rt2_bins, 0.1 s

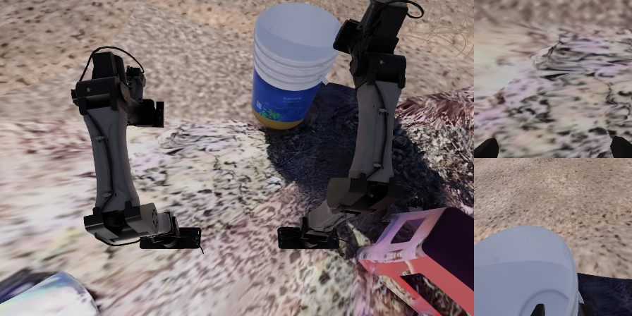R 442 -289 440, 94 -12 -32, -20 -96 -20, 29. L 272 270 284, 45 -1 -89, 1 -100 1, 92. Camera -162 15 859, 47 -1 -88, 0 -100 1

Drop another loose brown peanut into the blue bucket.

0 117 114 116 137 135 114 176 128 128 128 128 128 128 0
